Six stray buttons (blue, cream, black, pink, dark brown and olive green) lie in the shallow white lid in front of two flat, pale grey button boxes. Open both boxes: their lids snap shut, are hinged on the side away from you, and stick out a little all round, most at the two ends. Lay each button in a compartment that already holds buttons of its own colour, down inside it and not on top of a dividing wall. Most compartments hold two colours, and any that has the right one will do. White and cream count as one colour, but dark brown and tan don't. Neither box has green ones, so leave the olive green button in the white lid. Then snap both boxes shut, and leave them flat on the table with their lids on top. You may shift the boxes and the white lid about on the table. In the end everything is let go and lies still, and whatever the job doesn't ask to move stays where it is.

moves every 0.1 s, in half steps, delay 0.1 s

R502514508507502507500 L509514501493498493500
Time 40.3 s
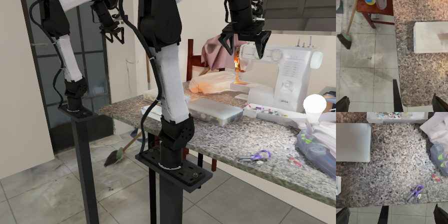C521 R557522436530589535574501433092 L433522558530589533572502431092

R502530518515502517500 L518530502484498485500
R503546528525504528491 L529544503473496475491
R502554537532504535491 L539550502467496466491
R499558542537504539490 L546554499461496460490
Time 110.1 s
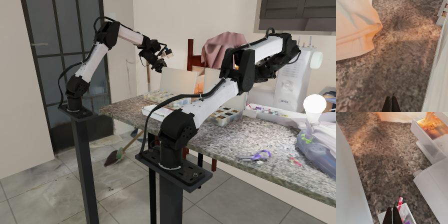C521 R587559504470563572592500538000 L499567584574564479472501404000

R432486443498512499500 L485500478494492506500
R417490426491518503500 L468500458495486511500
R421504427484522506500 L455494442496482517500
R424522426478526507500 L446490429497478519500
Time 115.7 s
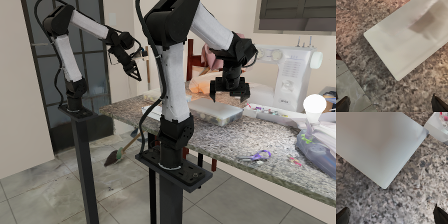C521 R552567461511582556599496487091 L459566552555582516522504403091

R517444507518494488500 L504446512510506485500
R515446510517494489500 L508450510509506487500
R514450512517494489500 L511450509509506487500
R515452514515496491500 L512450510512504486500
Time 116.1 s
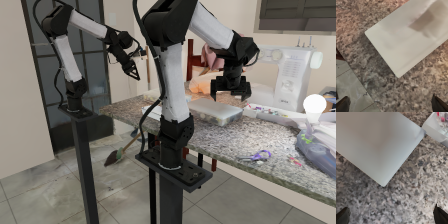C521 R552566459511581557599495487091 L458565552555582516522504402091

R516452513517496489500 L511450512512504486500
R516450513517496489500 L511450512512504486500
R515456514514496490500 L511454512510504488500
R511466512510496492500 L509470508505504492500
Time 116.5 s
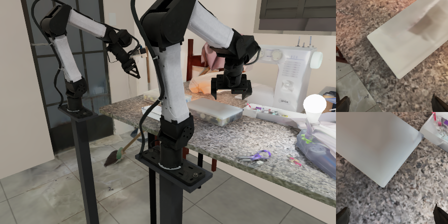C521 R553563460512579560599494488091 L459562553558579517521506402091

R507484507505498496500 L505486503
R503494502 L502496501
hold
hold
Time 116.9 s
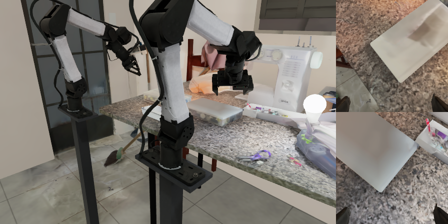C521 R554560461513577563599492489091 L460559554561577517519507402091

hold
hold
hold
hold
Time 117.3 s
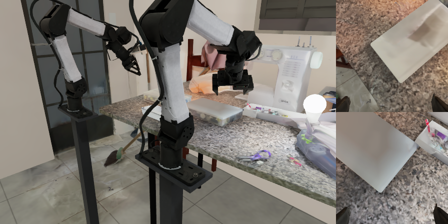C521 R554560461513577563599492489091 L460559554561577518519507402091

hold
hold
hold
hold
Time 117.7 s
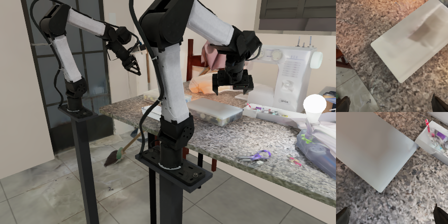C521 R554560461513577563599492489091 L460559554561577518519507402091

hold
hold
hold
hold
